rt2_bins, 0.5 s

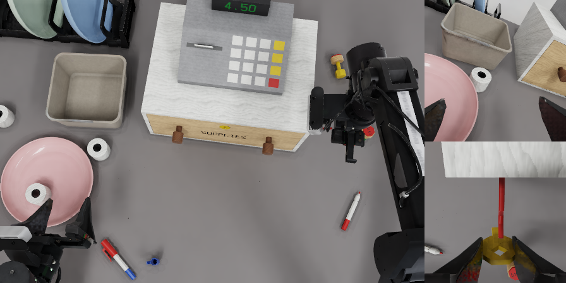R 429 -254 111, -1 0 -100, 100 -7 -1, 28. L 242 270 127, 93 -13 -35, 2 -92 40, 86. Camera 160 5 907, 28 0 -96, 6 -100 2

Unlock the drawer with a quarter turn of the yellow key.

0 127 123 129 128 128 128 255 128 128 128 128 128 128 0
